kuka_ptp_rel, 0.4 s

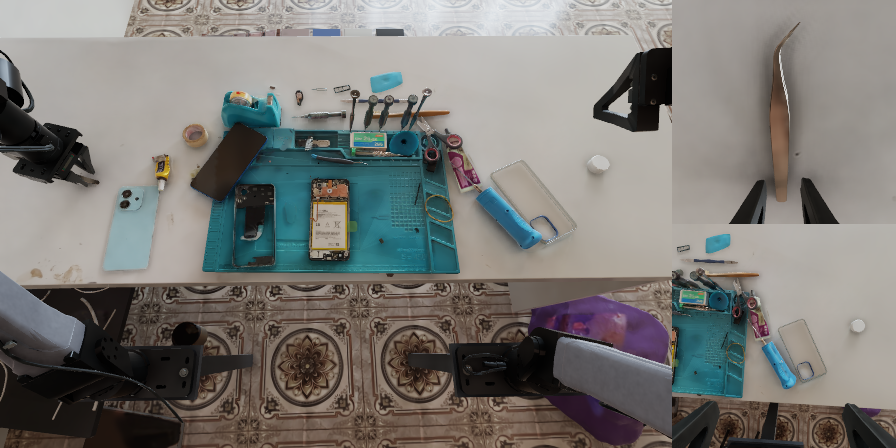R joints -13 76 98 -85 -6 -13, 271 -349 300, 45 1 -89, 3 -100 0, 92. L joints 24 119 85 -56 1 -51, 350 468 13, 0 -1 -100, 97 -26 0, 27. Camera 29 -11 585, 36 -1 -93, -1 -100 1

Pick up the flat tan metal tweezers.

L: PTP_REL {A1 0.00, A2 -0.06, A3 -0.12, A4 0.04, A5 0.00, A6 0.00}
L: GRIP(26.5)
